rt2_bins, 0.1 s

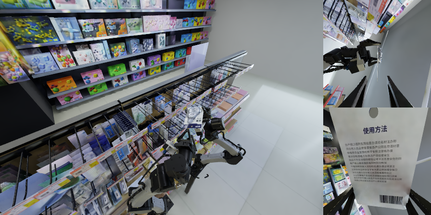R 107 -122 670, 33 48 81, -74 -40 54, 90. L 35 6 638, 50 -86 13, 34 33 88, 45. Camera -133 322 1082, 58 -51 -64, -66 -75 0

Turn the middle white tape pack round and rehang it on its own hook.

0 128 128 128 128 128 128 121 128 128 128 128 128 128 132
